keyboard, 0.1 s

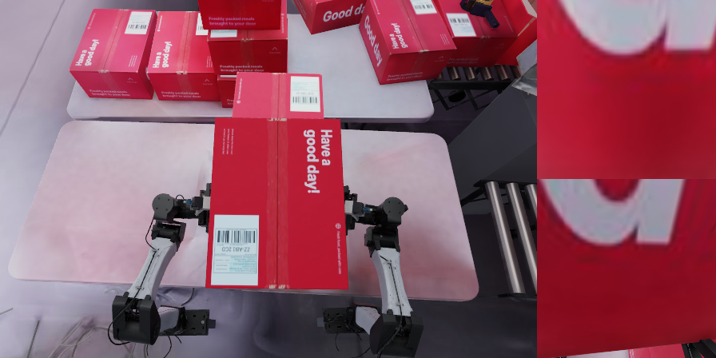R 166 876 314, -99 -1 14, 14 -22 96, 95. L -103 880 313, 100 -2 0, 0 19 -98, 95. Camera 1248, 1 91 42, 100 -1 0

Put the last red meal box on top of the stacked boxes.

R> w1 x1 L> d1 f1 w2
